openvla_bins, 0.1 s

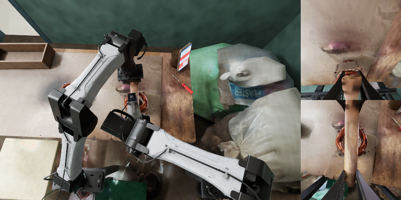R -56 75 600, -8 -17 98, 99 -12 6, 25. L -74 -80 674, 8 37 93, 99 -12 -4, 32. Camera 702, 0 -36 -93

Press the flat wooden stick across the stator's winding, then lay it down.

129 129 130 129 128 130 0 128 129 130 128 128 128 0
